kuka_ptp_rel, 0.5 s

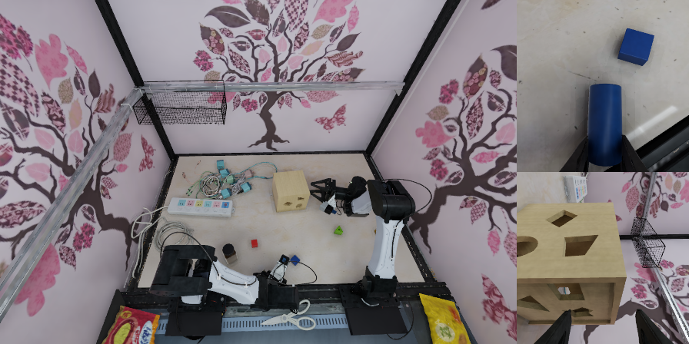R joints -4 127 50 75 -79 -90, 411 -165 118, 26 97 0, 2 0 100, 60. L joints -94 91 35 -15 -32 -58, 67 16 22, 51 -31 -80, -52 -85 -1, 28. Camera -139 85 884, 65 -1 -76, -2 -100 -1

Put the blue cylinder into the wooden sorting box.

R: PTP_REL {A1 1.09, A2 0.46, A3 -0.04, A4 0.57, A5 0.96, A6 0.10}
R: GRIP(59.2)
L: PTP_REL {A1 -0.04, A2 -4.29, A3 1.90, A4 -5.62, A5 -0.07, A6 1.15}
L: GRIP(0.0)
